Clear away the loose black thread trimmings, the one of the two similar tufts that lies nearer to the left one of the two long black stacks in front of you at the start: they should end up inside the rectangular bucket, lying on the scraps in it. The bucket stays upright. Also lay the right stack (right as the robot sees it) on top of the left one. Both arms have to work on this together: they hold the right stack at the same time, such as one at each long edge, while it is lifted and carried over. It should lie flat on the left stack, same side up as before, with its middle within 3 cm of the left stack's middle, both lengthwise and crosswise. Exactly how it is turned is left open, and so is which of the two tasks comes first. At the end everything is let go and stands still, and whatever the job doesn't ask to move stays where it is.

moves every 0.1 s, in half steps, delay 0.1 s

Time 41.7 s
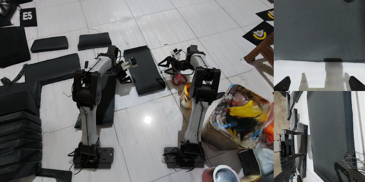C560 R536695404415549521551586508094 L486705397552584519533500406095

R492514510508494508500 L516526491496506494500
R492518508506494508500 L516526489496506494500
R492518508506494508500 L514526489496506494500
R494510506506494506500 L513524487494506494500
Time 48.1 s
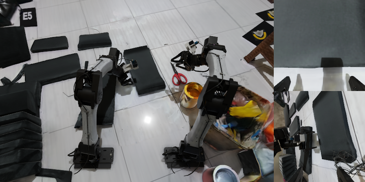C560 R550667393427558536563578502055 L488709396555582515530497405095

R581426422490542456493
R580426418490542456495
R574426421494540456493
R566428421496536458500
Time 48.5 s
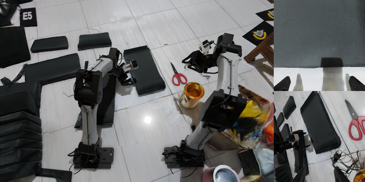C560 R561657381446571545574566484046 L488709396555582515530497405095

R557438431498530462500
R555446427498530464500
R555450425498532464500
R551454428500530466500
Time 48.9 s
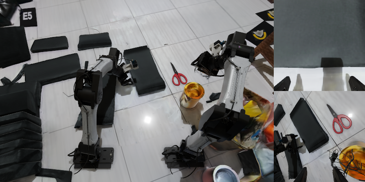C560 R569650371464579549580554472043 L488709396555582515530497405095

R551450424500530464493
R552454420498532464493
R551460426498530466500
R552456422498530466500
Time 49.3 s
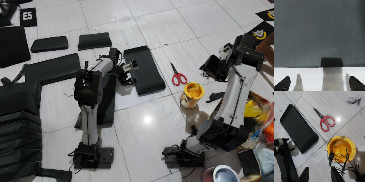C560 R574645362479583551581544462037 L488709396555582515530497405095

R554454417500532464500
R551454424500530466500
R550460418500530466494
R552468414498528466494
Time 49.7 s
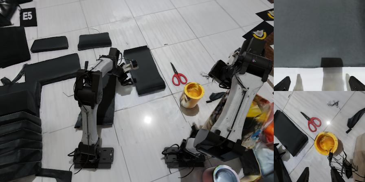C560 R581641350498586551580532449035 L488709396555582515530497405095

R552476414497528468500
R550490412493526470500
R550504410491522472500
R552510408489522474500
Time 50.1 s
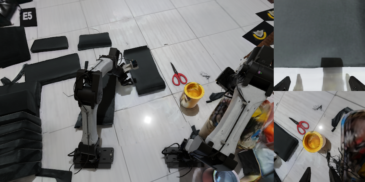C560 R587638340511586549576525439031 L488709396555582515530497405095

R537504432491514478500
R533502434493512476500
R537504430491512476500
R542508422491514476500
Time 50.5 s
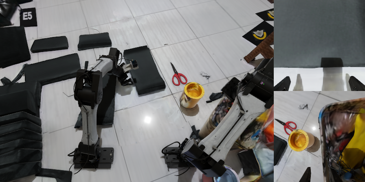C560 R594642328522588542569517430031 L488709396555582515530497405095

R535500436493510476500
R528500447493506478500
R526498455493504478500
R526496459493504480500
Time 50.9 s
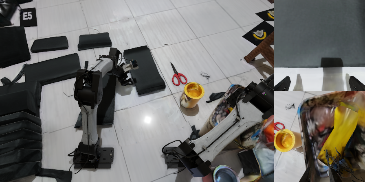C560 R598644318529588537564511424031 L488709396555582515530497405095

R524494465495504480500
R521492473497502480500
R517492477497502482500
R515488479497502482500
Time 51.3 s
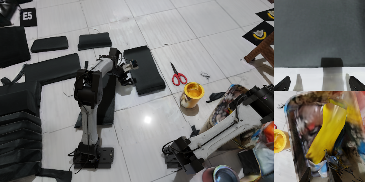C560 R601646313532589533562507421031 L488709396555582515530497405095

R517488479499502482500
R517490479497502484500
R515490481499502484500
R510488490499500484500
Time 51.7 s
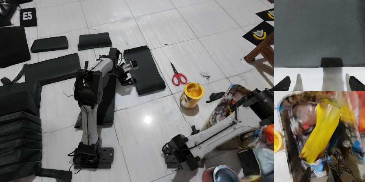C560 R603646310535588531560505420031 L488709396555582515530497405095

R508488494499500486500
R506486496499498486500
R508486494499500486500
R508486494499500486500
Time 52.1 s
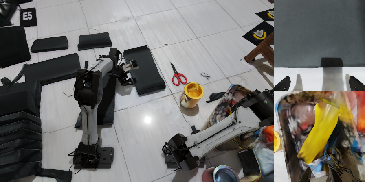C560 R603647309535588531560504420031 L488709396555582515530497405095

R506488496499500488500
R506492496500500492500
R506498496
R504500498
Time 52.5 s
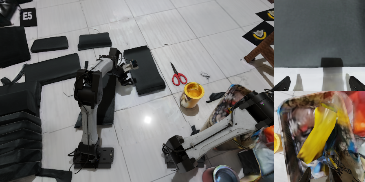C560 R603645309540586532561502421031 L488709396555582515530497405095

hold
hold
hold
hold
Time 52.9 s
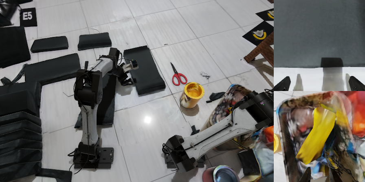C560 R604645309540586532561501421031 L488709396555582515530497405095

R505500524498498502500
R510498550496492504500
R515496573496490506493
R526492583496492506493
R525488569498498502500
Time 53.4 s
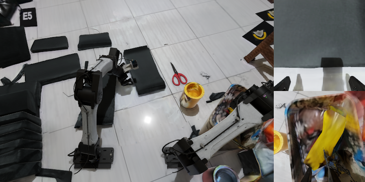C560 R604646317534588532567501426026 L488709396555582515530497405095

R525492567496498504500
R521492565496498504500
R519494555
R516510547494498506500
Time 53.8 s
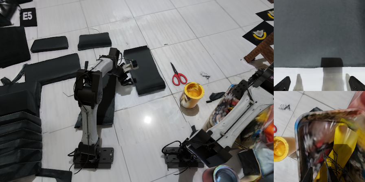C560 R608646327530590530570501429024 L488709396555582515530497405095

R514512535494500506500
R514508535494498506500
R509504528496500504500
R507504524496500504500
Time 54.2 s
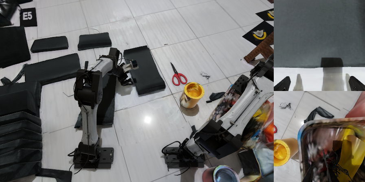C560 R611650335525593527572501431024 L488709396555582515530497405095

R505504518496500504500
R505502518
R503504516496500504500
R503504516496500504500
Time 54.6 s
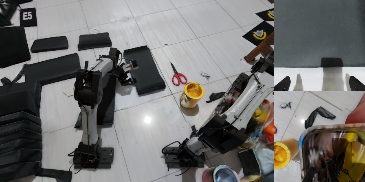C560 R612652338522594525573501432024 L488709396555582515530497405095

R503502516496500504500
R503504514496500504500
R498502508
R496498504
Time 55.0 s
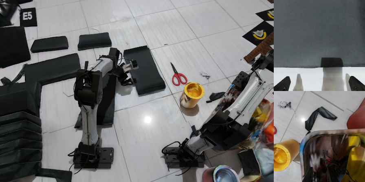C560 R613653340521595524574501432024 L488709396555582515530497405095

R496494502
R496494500
R496494500
R496494500
R496496500
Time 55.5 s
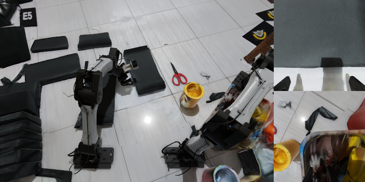C560 R614654341520595523574501432024 L488709396555582515530497405095

R496498500
hold
hold
hold
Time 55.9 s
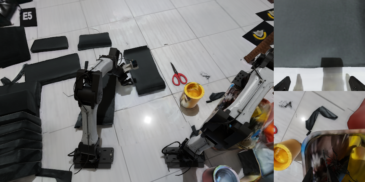C560 R613653341520595523573501432024 L488709396555582515530497405095

R500506500498500502500
R500512500496500502500
R500516500496500504500
R500516500
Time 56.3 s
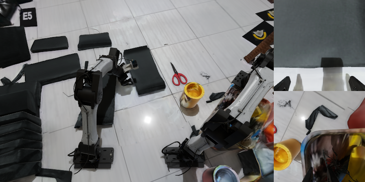C560 R613654341519596522573501432024 L488709396555582515530497405095

R500520500494500504500
R500524498494500506500
R498530498492500506500
R498528498494500506500
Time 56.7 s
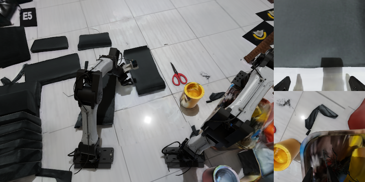C560 R613655341518596521573501432024 L488709396555582515530497405095

R498528496494500506500
R498528498494500506500
R500530500494500506500
R500528500496500504500
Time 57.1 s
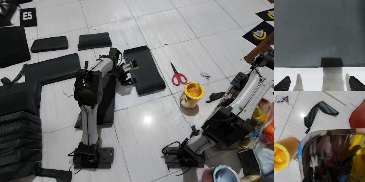C560 R613658341516597518573501432024 L488709396555582515530497405095

R500528500496500504500
R500528500
R500526500496500504500
R500524500
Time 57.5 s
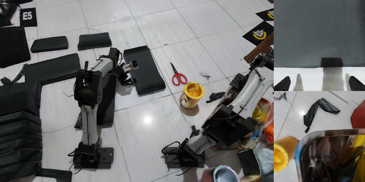C560 R613660341514598516573501432024 L488709396555582515530497405095

R500524500
R500528500
R498530500
R500524500
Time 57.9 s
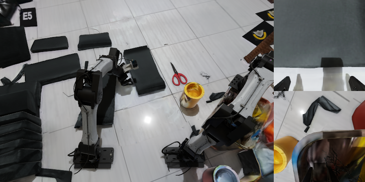C560 R613663341514598515573501432024 L488709396555582515530497405095

R500522500
R500522500
R498522500
R498514498
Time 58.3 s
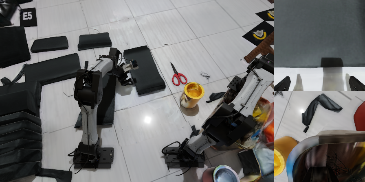C560 R613667341512598514573501432024 L488709396555582515530497405095

R498504498
hold
R496500496
R496500496
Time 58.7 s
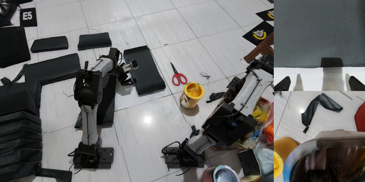C560 R613668341513598514573501432024 L488709396555582515530497405095

R496500496
R496498496
R498498498
hold
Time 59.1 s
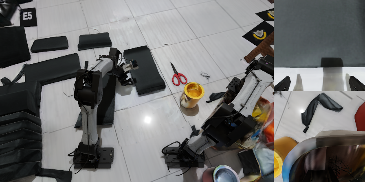C560 R613668341513598515573501432024 L488709396555582515530497405095

hold
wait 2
R500474494504498496500
R499446488510498492500
R493418468515498487500
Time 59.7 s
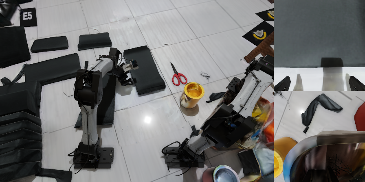C560 R613667341514598516573501432024 L488709396555582515530497405095

R486396453521496481500
R475412431517496483500
R466438421514494489500
R465466430508492496500
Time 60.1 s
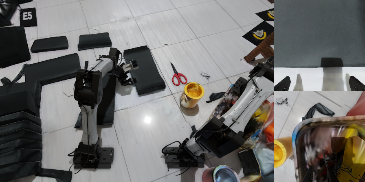C560 R611653333524594525573500431024 L488709396555582515530497405095

R461498430500490502500
R455516434496490506500
R455522438494490508500
R457532446492490510500
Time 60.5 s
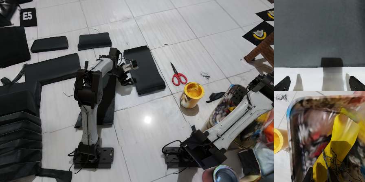C560 R605651320526593527573500432024 L488709396555582515530497405095

R464540458489492513500
R470546467487492517500
R481536479491494514500
R489530486491496512500
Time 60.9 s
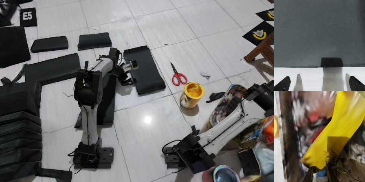C560 R600657313521595523574500433024 L488709396555582515530497405095

R492528492492496510500
R494528496492496510500
R496528496492498508500
R500524498492498506500
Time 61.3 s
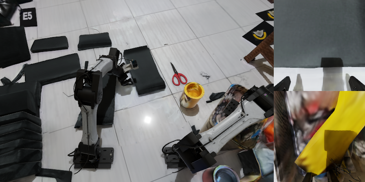C560 R599661311516597519575501434024 L488709396555582515530497405095

R502522498492498506500
R504520498492498506500
R502522500492498506500
R502518500494498506500
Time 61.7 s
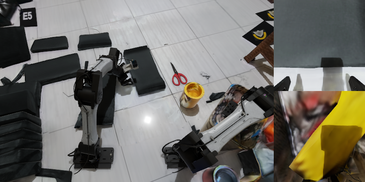C560 R598664311514598517575501434024 L488709396555582515530497405095

R502512500496498504500
R504506502
R504506502
R502506500
R502506500
R502506500
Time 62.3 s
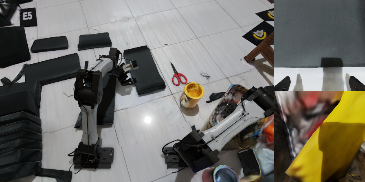C560 R598665311513598515575501434024 L488709396555582515530497405095

R502504500
hold
hold
R502506498
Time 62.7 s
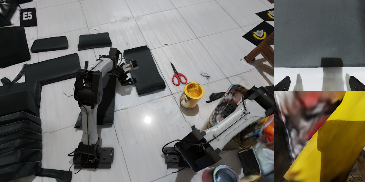C560 R599666311511598515576501434024 L488709396555582515530497405095

R504510496498500502500
R504514496
R506512496498500502500
R508514496
R508514496496500502500
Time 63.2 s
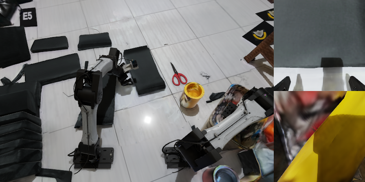C560 R599668310510599514576501435024 L488709396555582515530497405095

R508516494
R508514496
R508516494
R508514494498500500500
